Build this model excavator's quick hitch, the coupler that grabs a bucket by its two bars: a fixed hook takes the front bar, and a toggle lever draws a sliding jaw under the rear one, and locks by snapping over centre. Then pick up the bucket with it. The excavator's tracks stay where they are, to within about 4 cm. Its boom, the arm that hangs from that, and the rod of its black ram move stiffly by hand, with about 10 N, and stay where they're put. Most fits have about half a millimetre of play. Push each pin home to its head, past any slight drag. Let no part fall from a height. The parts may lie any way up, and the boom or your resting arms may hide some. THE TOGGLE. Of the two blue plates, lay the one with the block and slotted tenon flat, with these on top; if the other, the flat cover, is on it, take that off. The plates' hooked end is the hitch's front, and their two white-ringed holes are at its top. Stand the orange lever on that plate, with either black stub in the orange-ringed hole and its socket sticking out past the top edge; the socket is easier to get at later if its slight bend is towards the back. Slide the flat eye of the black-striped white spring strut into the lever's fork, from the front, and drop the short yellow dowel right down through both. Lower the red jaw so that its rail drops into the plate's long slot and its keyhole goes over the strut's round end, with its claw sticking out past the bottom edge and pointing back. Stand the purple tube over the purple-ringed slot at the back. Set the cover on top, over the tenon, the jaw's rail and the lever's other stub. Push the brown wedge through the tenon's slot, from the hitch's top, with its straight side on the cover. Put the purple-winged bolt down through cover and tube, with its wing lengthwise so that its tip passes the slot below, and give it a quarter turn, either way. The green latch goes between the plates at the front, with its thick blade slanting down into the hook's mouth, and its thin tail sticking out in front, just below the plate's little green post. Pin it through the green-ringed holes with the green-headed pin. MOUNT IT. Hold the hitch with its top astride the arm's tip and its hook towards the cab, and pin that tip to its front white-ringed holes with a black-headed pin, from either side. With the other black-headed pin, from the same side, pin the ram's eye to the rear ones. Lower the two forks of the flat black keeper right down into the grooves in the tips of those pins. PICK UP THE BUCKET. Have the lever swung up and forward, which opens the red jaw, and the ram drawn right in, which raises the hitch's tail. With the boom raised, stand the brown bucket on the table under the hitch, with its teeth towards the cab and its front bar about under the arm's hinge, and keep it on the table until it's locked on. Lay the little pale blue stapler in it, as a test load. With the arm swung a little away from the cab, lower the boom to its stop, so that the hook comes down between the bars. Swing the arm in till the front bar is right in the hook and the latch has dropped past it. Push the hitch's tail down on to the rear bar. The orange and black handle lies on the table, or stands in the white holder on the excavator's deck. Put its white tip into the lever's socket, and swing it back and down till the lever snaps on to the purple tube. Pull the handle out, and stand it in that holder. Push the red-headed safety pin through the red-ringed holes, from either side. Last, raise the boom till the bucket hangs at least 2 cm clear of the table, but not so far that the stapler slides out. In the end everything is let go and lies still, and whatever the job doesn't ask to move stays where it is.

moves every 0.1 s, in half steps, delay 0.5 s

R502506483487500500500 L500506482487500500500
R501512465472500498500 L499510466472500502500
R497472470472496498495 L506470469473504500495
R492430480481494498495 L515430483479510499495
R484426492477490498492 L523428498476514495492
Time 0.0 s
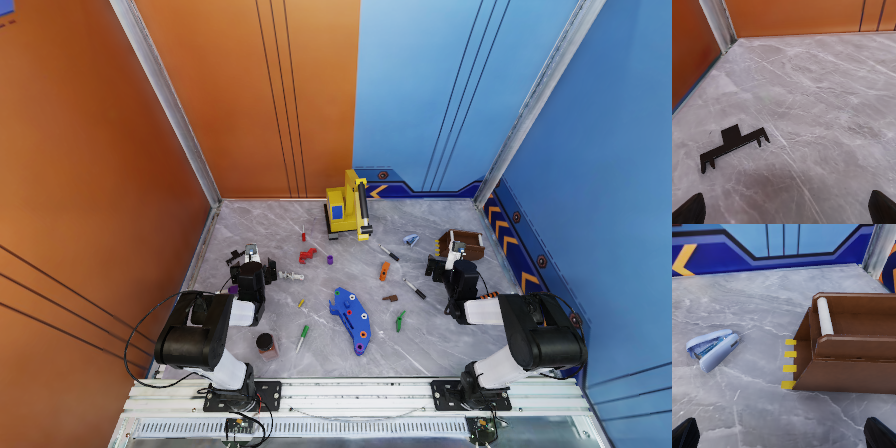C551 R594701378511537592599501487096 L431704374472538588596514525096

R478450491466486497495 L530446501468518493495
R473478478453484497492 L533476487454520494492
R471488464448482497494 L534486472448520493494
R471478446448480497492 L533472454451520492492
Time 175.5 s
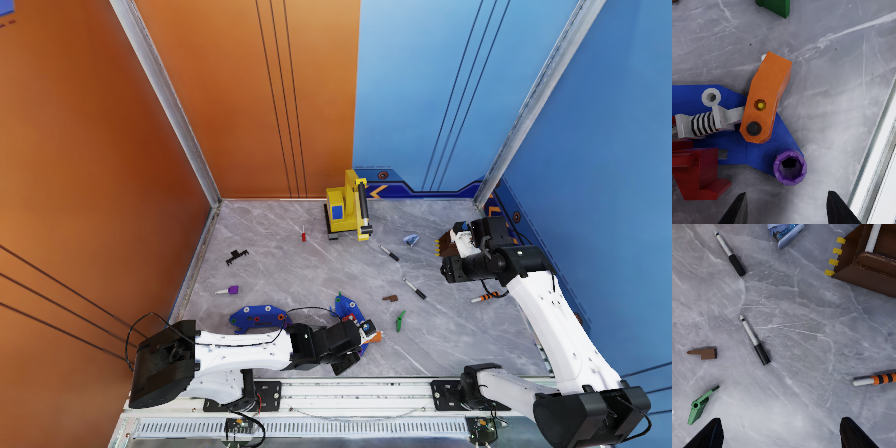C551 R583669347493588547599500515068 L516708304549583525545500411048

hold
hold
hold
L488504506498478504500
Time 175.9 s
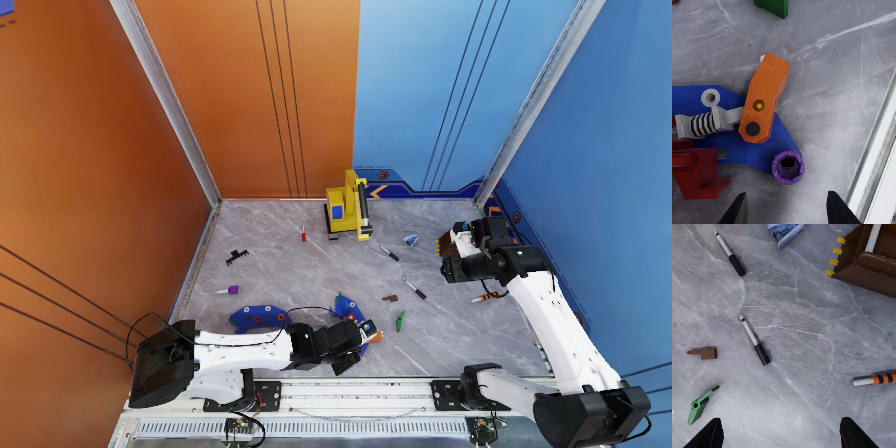C551 R583669347493588547599500515068 L516708304549583525545500411048

L480506510496456505500
L481500502499444502500
L486494493500438500500
L493490488503452499500
L497490492504466497500
L492496503504478500500
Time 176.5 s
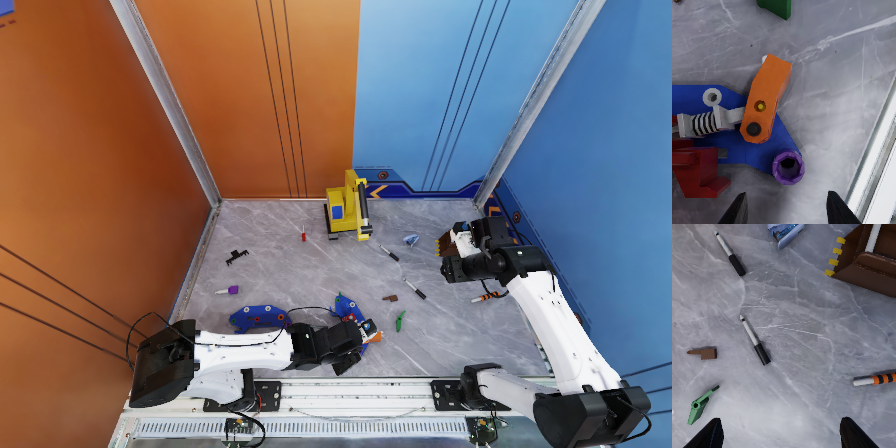C551 R583669347493588547599500515068 L516708304548584526549500413048

L488502507504486502500
L489504510503490504500
L489504508504494502500
L492502507504496502500
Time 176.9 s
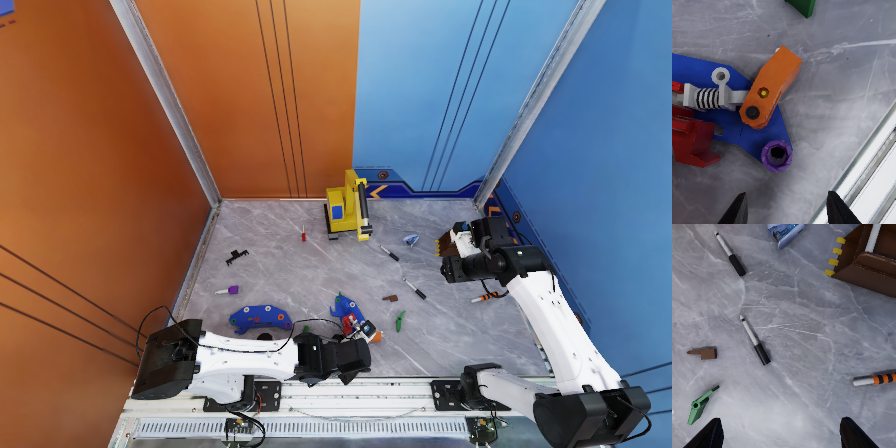C551 R583669347493588547599500515068 L516706300542584534565499424048

L492502507
L493504505
L494504504
L495504502
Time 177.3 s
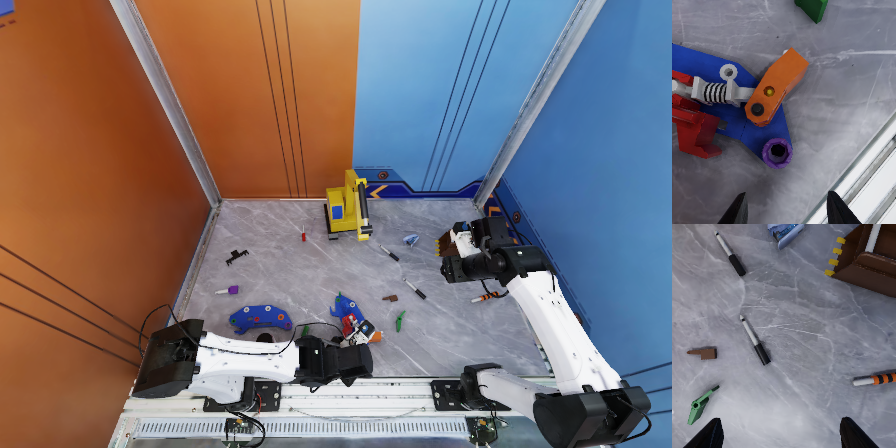C551 R583669347493588547599500515068 L516706300540583538571498429048

L496504500
L496504500
L496506500
L496506500
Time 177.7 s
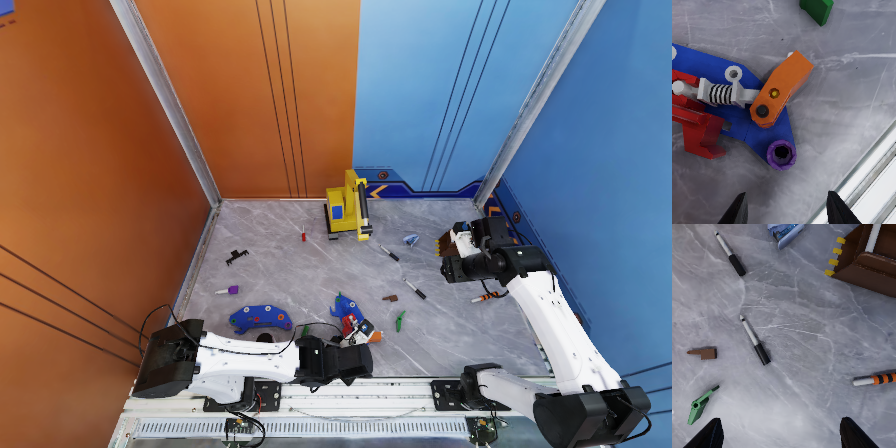C551 R583669347493588547599500515068 L516706301540583539571499430048

L496504498
L496504498
L496504498
L496504498
L498502499
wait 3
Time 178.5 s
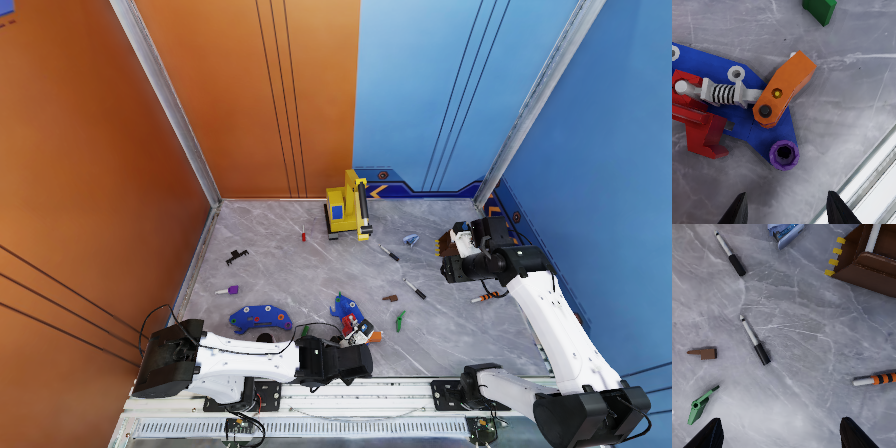C551 R583669347493588547599500515068 L516706301539583540572500430048

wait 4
L515500505500502496500
L529504509503504490500
L532524516502502492500
L530544521501502498500
L525550523
L524540518
L521528512499504497500
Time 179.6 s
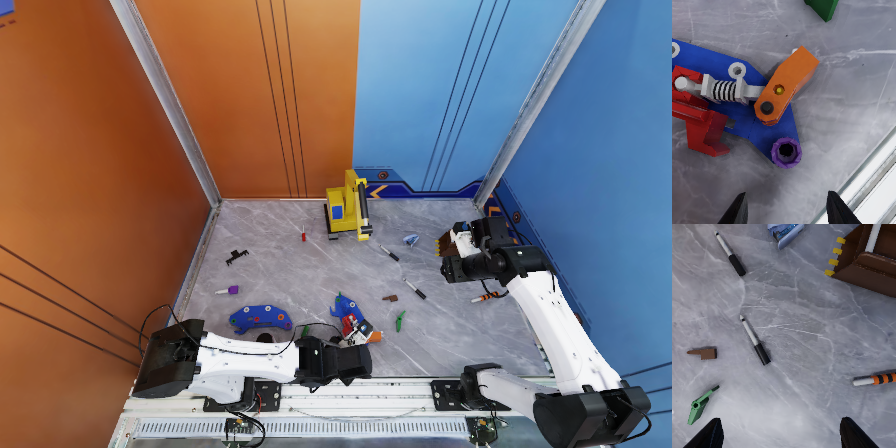C551 R583669347493588547599500515068 L516706301539583540572500430048

L515526510498504499500
L511520505
L507516503
L506510501
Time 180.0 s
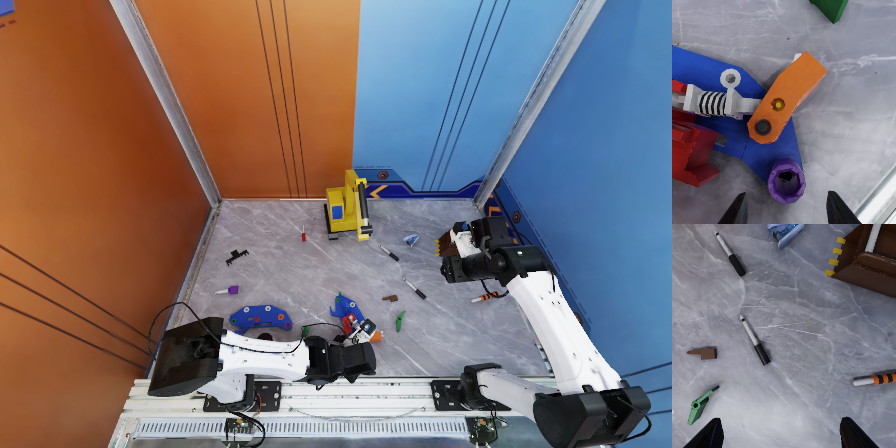C551 R583669347493588547599500515068 L518712304538583541573500431048

L504508500
L503508499
L503510499
L503508499
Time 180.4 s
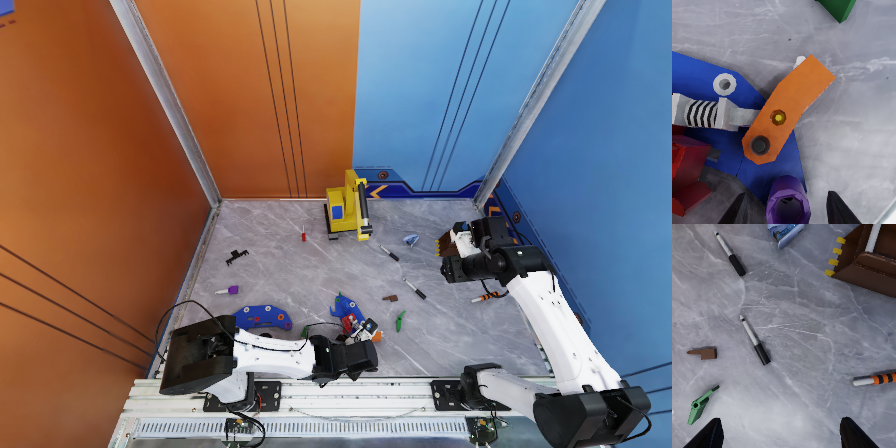C551 R583669347493588547599500515068 L519715305538583541573500431048

L503506499
hold
hold
hold
